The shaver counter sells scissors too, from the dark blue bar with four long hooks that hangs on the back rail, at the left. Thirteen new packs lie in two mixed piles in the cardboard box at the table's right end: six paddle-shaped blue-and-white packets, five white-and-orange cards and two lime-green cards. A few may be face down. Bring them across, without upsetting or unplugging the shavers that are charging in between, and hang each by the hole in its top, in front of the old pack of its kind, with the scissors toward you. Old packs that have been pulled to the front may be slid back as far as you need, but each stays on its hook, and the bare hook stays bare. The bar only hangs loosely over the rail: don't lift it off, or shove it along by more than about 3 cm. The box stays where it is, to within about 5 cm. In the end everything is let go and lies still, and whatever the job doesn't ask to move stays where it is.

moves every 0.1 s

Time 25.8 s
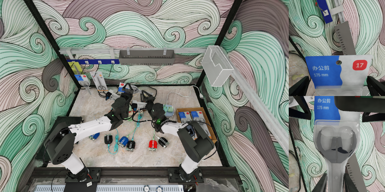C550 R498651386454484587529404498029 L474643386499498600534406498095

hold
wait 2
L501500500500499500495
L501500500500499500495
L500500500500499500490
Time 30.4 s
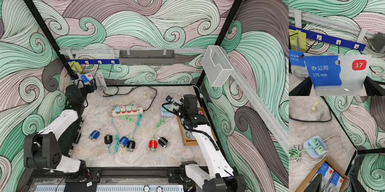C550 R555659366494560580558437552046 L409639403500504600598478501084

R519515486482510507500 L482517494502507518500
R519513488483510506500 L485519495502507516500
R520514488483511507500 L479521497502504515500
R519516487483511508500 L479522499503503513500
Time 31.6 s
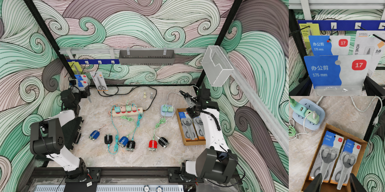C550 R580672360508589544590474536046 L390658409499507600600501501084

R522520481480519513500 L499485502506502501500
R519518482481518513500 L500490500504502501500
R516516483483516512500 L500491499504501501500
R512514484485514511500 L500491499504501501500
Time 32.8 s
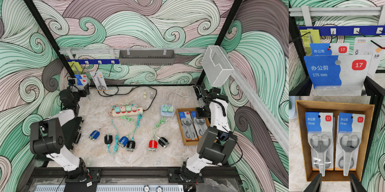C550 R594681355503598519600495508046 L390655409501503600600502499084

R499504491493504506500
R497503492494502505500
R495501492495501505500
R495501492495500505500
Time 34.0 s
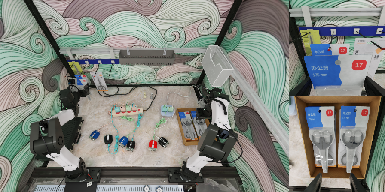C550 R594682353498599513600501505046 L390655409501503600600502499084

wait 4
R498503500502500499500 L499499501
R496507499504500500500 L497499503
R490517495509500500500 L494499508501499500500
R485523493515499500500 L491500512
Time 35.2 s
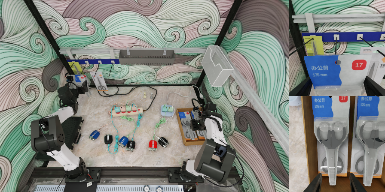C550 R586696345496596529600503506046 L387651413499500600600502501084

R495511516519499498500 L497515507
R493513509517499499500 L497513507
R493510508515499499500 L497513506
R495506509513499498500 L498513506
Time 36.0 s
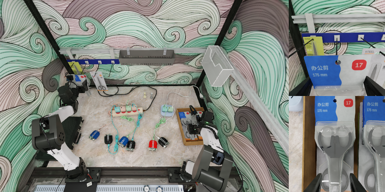C550 R583705346496590544600501507046 L386650415499499600600502501084

R498503505506500499500 L498515506
R498502504505500499500 L498515506
R499501504505500499500 L498516506
R499501503504500499500 L498516506
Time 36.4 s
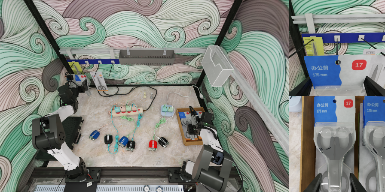C550 R583706346496589546600501507046 L386650416499499600600502501084

R498501502503499500500 L498516505
R498499503503499500500 L498515504
R498499502503499500500 L498515504
R498499502503499499500 L498515504
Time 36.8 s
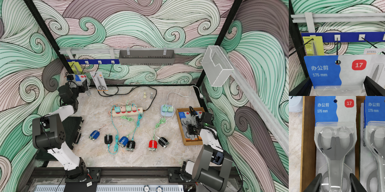C550 R583706347496589546600501507046 L386651416499500600600502501084

R498499502503499499500 L499513503
R498500502 L500508501
R499499501 L501503500
hold
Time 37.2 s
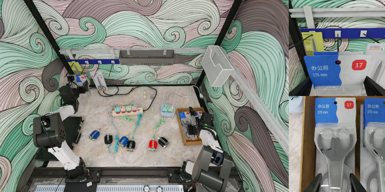C550 R583706347496588548600500507046 L386654417499502600600502501084

hold
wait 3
R500503500499500501500 L500501500
R500505501498500501500 L500501501
R500507501497500501500 L500501503
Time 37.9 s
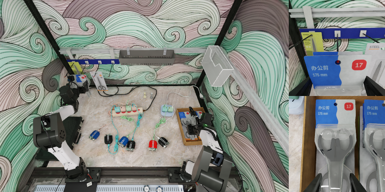C550 R583706347496587549600500507046 L386654417499502600600502501084

R500509501496500502500 L501501504
R500508501496500502500 L501500504
R501506502497500501500 L502497505
R501503503 L502497505
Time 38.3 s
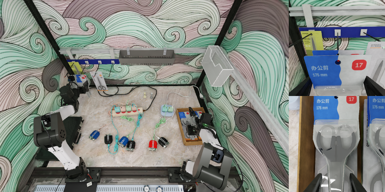C550 R583709346495589546600502507046 L386655417499503600600502501084

R501501503 L502497505
R501500503 L502497504
R502500503 L502498503
R502500503 L501497503
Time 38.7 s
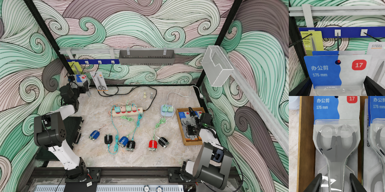C550 R582709346495589545600502507046 L385655418499502600600502501084

R502500503 L501497503
R502499503 L501497502
R502498503 L502498501
R502497503 L502499501
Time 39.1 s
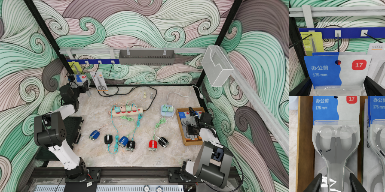C550 R583709347495589545600502507046 L385655418499502600600502500084

L502499501
hold
hold
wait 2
R500501499499500500495 L500502502
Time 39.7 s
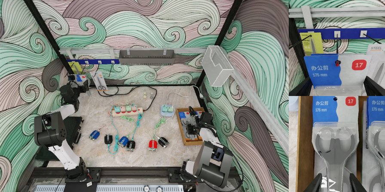C550 R583708348495589545600502507045 L386654419500502600600502500084

R500501499499500500495 L500504504
R500501499499500500490 L500506512500501499500
R500500499499500500490 L500506519
R500500499499500500490 L500504522502502500500
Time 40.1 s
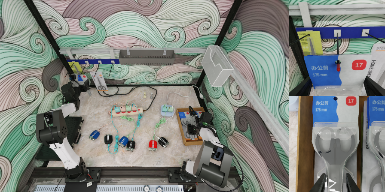C550 R583709348495589545600502507033 L386656422500502600600502500084

R500500499500500500490 L500501520
R500501499500500500490 L501500516
R500501499500500500490 L501500513
R500501499500500500495 L502500510
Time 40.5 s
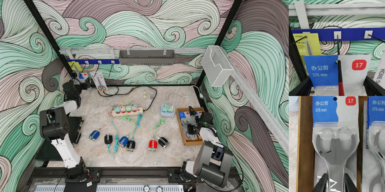C550 R583708348494589545600502508029 L385656429501500600600503499084

R500501499500500500495 L502501509501501500500
R500501499500500500495 L501502509
R500501499500500500505 L500503509
L500502508501501500500
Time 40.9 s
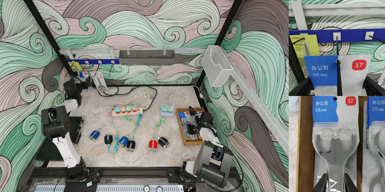C550 R583708348494589545600502508029 L386656432501499600600503499084

L500502505
L501502502
hold
hold
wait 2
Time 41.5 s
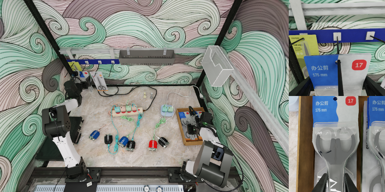C550 R583708348494589545600502508029 L385656432501499600600503499084

R500495499 L501501500500501500514
R500489499 L501501499500501500512
R498474500501499499500 L501501491500500500509
R497460501502498498500 L500502482
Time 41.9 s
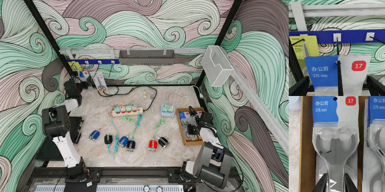C550 R582708347494590544600503507029 L385656432501498600600503499095

R499461504503498497500 L500503482
R497459505505495495500 L500497470
R493462503505493494500 L499484460
R492461503505492493500 L500480454504500500500
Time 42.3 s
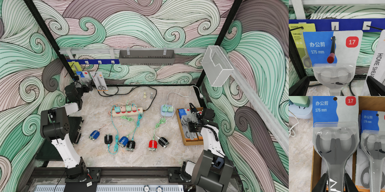C550 R581696347496588548599499511029 L387662424502503600600502498095

R491457507508490491500 L503477453505500498500
R491456508510489489500 L505480453504500496500
R491460507510488489500 L508486456503500495500
R491459507511488488500 L516486460502499491500
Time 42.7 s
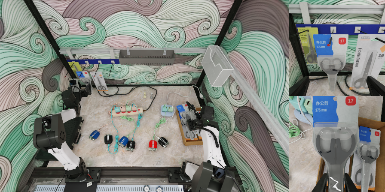C550 R578686349498584554597489521029 L390658411502500600600499498095

R491457509512488488500 L524485464502499487500
R491458510512489488500 L527486467502498485500
R490458511513489488500 L532487469502498483500
R489459511513488488500 L530489471501497482500
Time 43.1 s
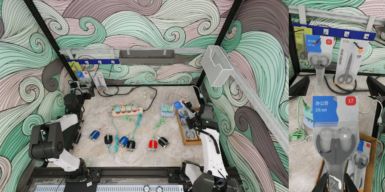C550 R574677351499579562592477531029 L401654403503498600599487496095

R488460511513488488500 L530491472500497481500
R486461513514488489500 L529492472499497480500
R484462514514488489500 L528495471498497479500
R483463515515487490500 L527499471496497479500
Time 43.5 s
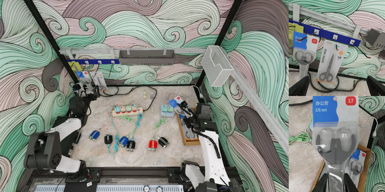C550 R569671352497574567585467541029 L414648395504494600595470494095

R481461518517487490500 L527502472495498479500
R480460519518487490500 L527503472495498479500
R479460520519487490500 L526505473494498480500
R479459520520488490500 L526505473494499480500
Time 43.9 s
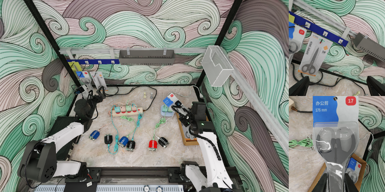C550 R562666355492568573575456549029 L427645388507493600587452491095

R479458521520488491500 L526505473494499481500
R478459520520489491500 L524506474494499482500
R478459520520489492500 L525507474493499482500
R476458520521489492500 L524507474493500481500
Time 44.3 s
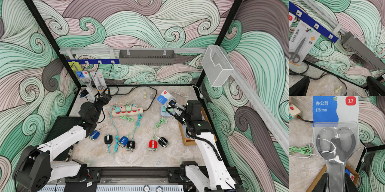C550 R554661359486560579564445553029 L439642381510493599576436488095

R477458520521489493500 L523507475493500482500
R475461521522489493500 L524507477493500482500
R473464521522489493500 L526507479493499482500
R473468521521490494500 L524506482494499483500
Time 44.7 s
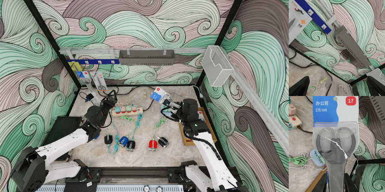C550 R545655363479549585553433552029 L452642373514495599563423487095

R471475521521491494500 L525503489494497482500
R469479522522491494500 L528501497495496481500
R470480521521491495500 L528502501495496483500
R467478523524491496500 L527504507495495483500
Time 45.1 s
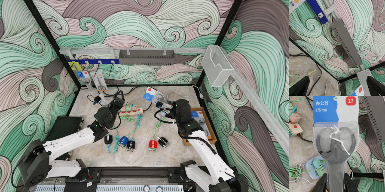C550 R535656367471540587542424549029 L464642372515497599549413490095

R464475524526492497500 L525501512496493482500
R467475521525493498500 L521499512498493484500
R465473522526493498500 L514499513499493487500
R465470523528494499500 L506499514499493490500
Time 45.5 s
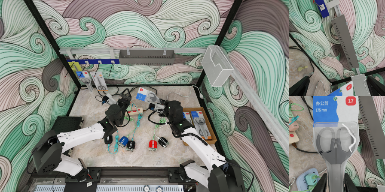C550 R524657372463529588533415541029 L473643376510497599537407494095

R466470521526494500500 L503498514499493492500
R464472520527495501500 L500498512499494495500
R465469520527496502500 L496500510499495497500
R465470519527497502500 L495501510499496499500
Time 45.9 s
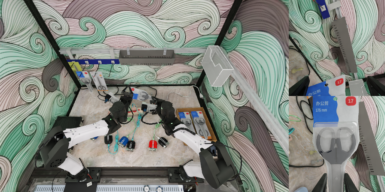C550 R512659378456516589527409530029 L475641380506497600532405495095

R477470513522498503500 L494502508499497500500
R482466511522500504500 L494502506499497500500
R484464510521500505500 L493502505499497501500
R482469510519500505500 L492501506499497500500
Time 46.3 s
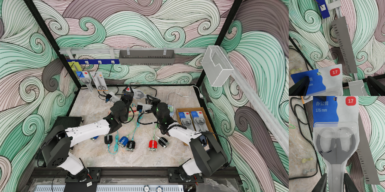C550 R505659381454506588525405520029 L476642381505496600531405495095

R483471509516500505500 L492501506499497501500
R487467508516500505500 L492502505498497501500
R489464507516500506500 L492502505498497501500
R493465506514501506500 L492503504498498501500
